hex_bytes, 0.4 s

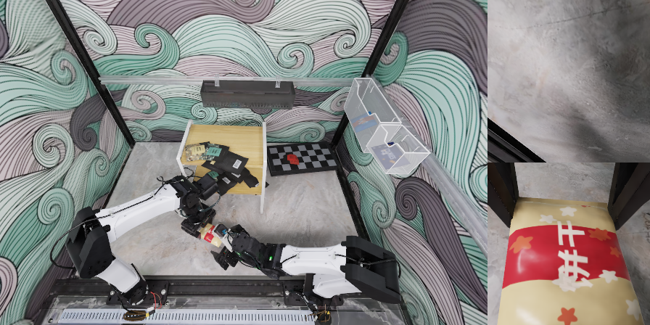R -77 773 279, -70 53 47, 55 -2 84, 89. L -144 755 318, 14 99 -9, 54 1 84, 59. Camera 873, 0 76 65, 100 0 0

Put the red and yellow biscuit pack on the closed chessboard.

82680087D80A7EE808000800800800800800800621
